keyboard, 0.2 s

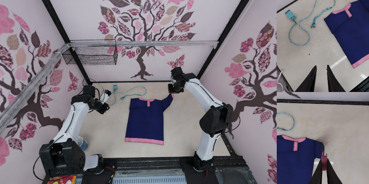R 261 616 519, 2 91 40, 100 -3 2, 12. L -228 626 382, 28 87 40, 83 -1 -56, 28. Camera 799, -1 77 64, 100 1 0

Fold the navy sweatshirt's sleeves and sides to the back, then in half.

R> a47 r6 w3 k1 l5 x4
